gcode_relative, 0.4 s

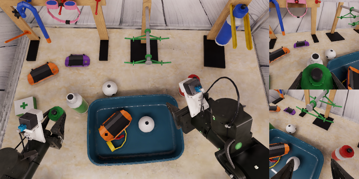R 309 -135 234, 69 43 -58, 52 -85 -2, 68. L 263 244 197, 93 -23 -30, -23 -97 4, 47. Camera 154 -4 754, 34 1 -94, 2 -100 0

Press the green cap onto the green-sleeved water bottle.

T1 G91 G1 X-10.2 Y3.1 Z-6.0 A0.2 B0.1 C1.5 S68.8
T2 G91 G1 X-3.2 Y0.7 Z-2.9 A1.3 B-2.0 C-0.7 S30.9
